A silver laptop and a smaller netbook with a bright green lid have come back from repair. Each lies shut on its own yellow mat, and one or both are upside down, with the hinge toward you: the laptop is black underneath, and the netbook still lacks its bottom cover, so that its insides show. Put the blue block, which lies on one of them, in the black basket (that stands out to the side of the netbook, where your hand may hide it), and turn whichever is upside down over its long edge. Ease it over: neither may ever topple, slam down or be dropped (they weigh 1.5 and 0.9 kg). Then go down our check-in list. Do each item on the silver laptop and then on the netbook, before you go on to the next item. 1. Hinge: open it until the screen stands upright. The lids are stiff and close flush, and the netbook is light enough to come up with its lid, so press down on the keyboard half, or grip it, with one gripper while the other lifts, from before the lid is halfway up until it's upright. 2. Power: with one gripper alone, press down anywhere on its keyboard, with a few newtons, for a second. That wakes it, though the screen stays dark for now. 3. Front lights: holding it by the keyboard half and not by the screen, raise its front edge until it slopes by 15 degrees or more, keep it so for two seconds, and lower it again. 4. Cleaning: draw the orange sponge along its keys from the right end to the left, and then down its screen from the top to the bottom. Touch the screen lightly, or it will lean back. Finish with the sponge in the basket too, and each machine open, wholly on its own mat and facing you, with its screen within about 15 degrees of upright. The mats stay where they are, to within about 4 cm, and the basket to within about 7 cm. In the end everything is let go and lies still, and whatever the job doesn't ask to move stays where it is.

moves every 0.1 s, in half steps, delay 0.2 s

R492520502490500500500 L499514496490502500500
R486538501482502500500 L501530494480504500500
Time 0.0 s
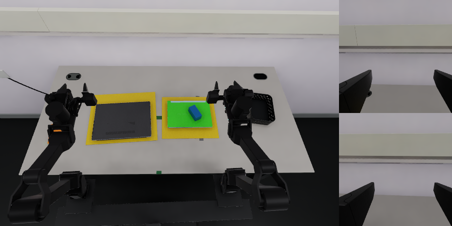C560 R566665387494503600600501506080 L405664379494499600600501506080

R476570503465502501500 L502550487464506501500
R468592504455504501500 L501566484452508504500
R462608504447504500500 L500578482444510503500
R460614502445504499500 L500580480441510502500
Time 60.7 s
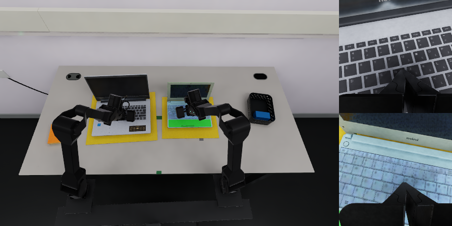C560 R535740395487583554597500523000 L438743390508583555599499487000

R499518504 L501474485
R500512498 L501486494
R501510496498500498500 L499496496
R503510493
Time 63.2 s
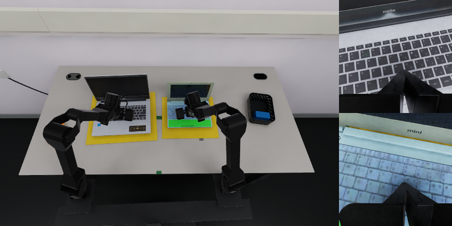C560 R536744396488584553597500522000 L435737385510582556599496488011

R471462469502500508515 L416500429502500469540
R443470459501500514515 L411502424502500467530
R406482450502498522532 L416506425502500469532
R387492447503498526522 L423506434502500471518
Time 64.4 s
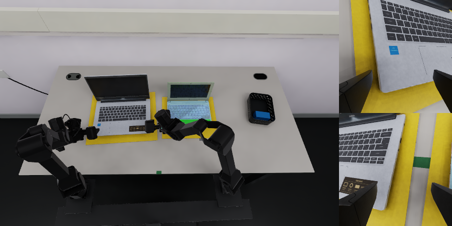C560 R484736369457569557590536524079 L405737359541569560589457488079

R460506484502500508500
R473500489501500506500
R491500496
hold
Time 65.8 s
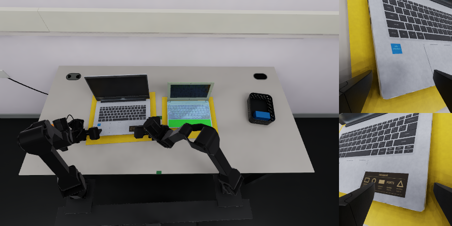C560 R473742367452566558587542524079 L406742361541569560589457488079

R487498498 L510500500
R489498496500498502500 L510498500
R489496496499496504500 L510498498500502498500
R487494496 L510498498499504496500
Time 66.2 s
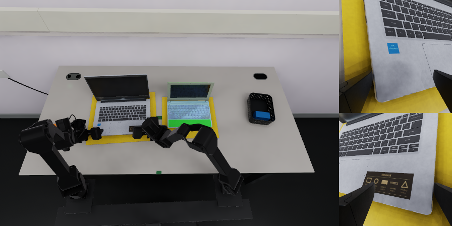C560 R471743367452566558587542525080 L408743361541569559590457488079

R489492496 L508498498
R487490495501496504500 L510498498499504496500
R484490493501494506500 L513496495501504494500
R482488493499494506500 L516496497501506494500
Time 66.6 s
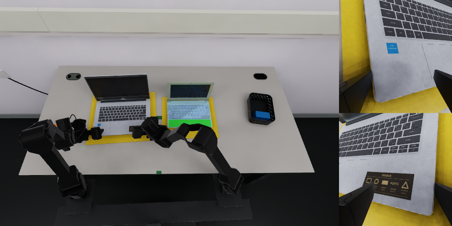C560 R471743367452566558587542525081 L408743361541569559589456489080

R480488492499494506500 L515498495501506496500
R482490493501496506500 L514498497501506496500
R485490495501496504500 L513498495499504496500
R485490495501496504500 L512498498
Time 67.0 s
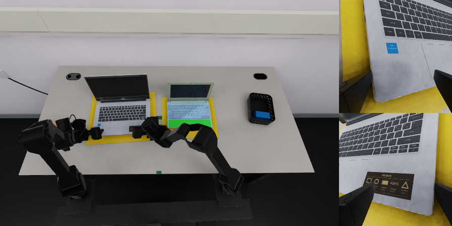C560 R471743367452566558587543525081 L408743361542569559589456488080

R483490495501496504500 L512498498
R484490493501496504500 L514498497501504496500
R482488493501496506500 L512496498501504496500
R484490493499496504500 L511498496
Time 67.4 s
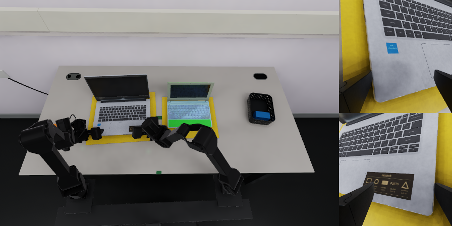C560 R471743367452566558587542525081 L408743361542569559589456488080

R484488493499494504500 L512498498499506496500
R483488495501494506500 L513498495499504496500
R485490495501496506500 L514498497
R482488493501496506500 L513498495501504496500
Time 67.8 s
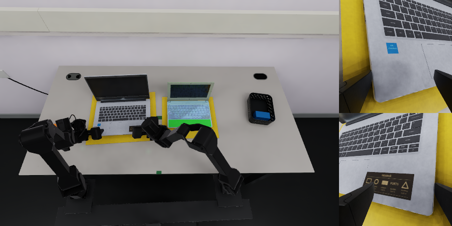C560 R471743367452566558587543524081 L408743361542569559589456488080

R482490493501496504500 L512498498501506496500
R484490493501496504500 L511498496499506496500
R483484495499496504500 L512492498
R481476498497496505500 L510490500
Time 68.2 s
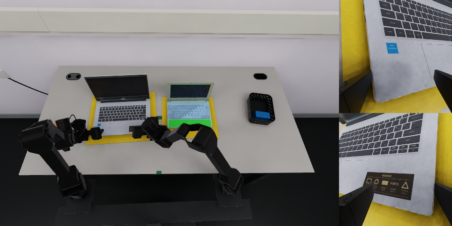C560 R471743367452566558587542524081 L408743361542569559589456488080

R482464500493494506500 L511478502491504496500
R482454500487494507500 L509468506487504496500
R482442504480494504500 L510456510481504496500
R483438507476494503500 L511450512477504497500
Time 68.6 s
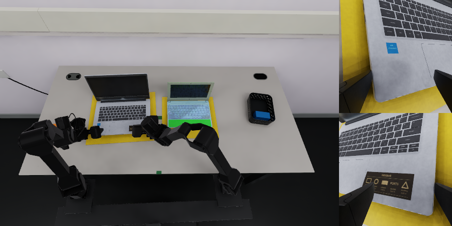C560 R471740367452569554587543522081 L408740361543572554589454491080

R486434511474494503500 L511444516474504495500
R486434511474494503500 L511446516473502495500
R484440511476496503500 L512450518474502495500
R486444511478496502500 L510456518478504494500
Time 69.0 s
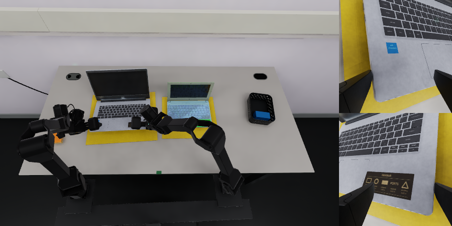C560 R471731370453579539588545514081 L408730364544580540588453499080

R485464505489496504500 L510474510489504494500
R483476497497496507500 L511488504497502496500
R484486493501496506500 L510498500
R485486495501496506500 L512496500
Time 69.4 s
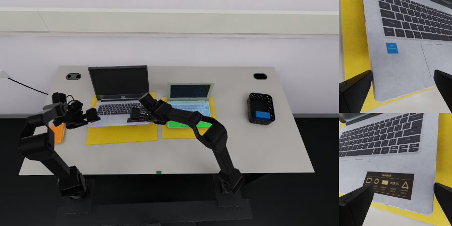C560 R471726372454583531588546508081 L408725367544584532588452504080

R485486495501496504500 L512496500
R485486495501496504500 L510496500
R485484497501496506500 L510496500
R485486497501496506500 L512496500
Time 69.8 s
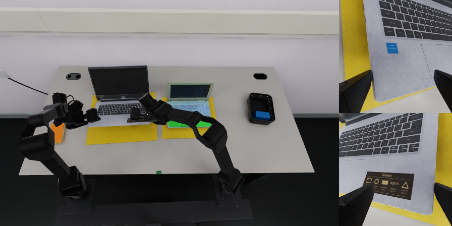C560 R471726372454583531588546508081 L408725367544584532588452504080

R485486495501496506500 L512496500
R485484495503496505500 L510496500
R485486495501496506500 L510496500
R485486495501496506500 L510496500
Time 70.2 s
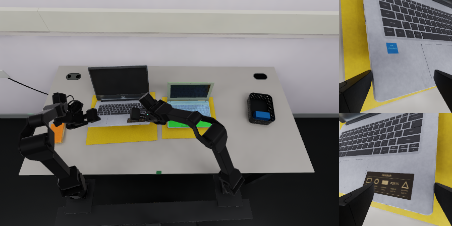C560 R471726372454583531588546508081 L408725367544584532588452504080

R485486495 L512496500
R485486495501496506500 L512496500
R485486495501496506500 L510496500
R485486495 L510496500
R487486495 L512496500
R485486495 L513496502
R485486495 L510496500
R485486495 L510496500
R485484495 L510496500
R485486495 L510496500
R485488495 L510496500
R485486495 L510496500
R485486495 L510496500
R485486495 L511496502
R485486495 L510496500
R485486495 L510496500
R485486495 L510496500
R486496491509498504500 L511508494507504496500
R483506485516498507500 L512520489514504497500
R484520481522498508500 L511532485520504496500
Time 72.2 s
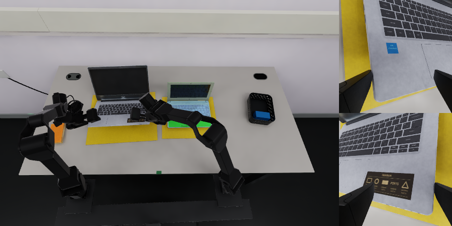C560 R471726371453582532588547509081 L408726366544583533588452504080

R483524479524498507500 L511536485524504497500
R484526481526498507500 L511538484526502497500
R482526483526498507500 L513538485526504499500
R483522487524496507500 L512534489524504497500
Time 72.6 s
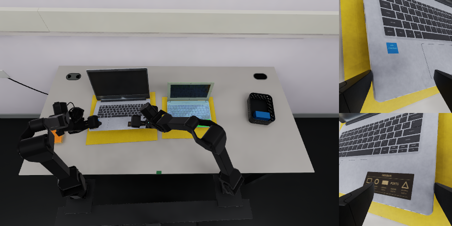C560 R471734368453576544588545515081 L408733363543578545588453496080

R484520489522496508500 L512530489522504498500
R484512491518496507500 L513524491516504497500
R482508491513498505500 L511520494514504497500
R482502491509498506500 L512512498509504496500
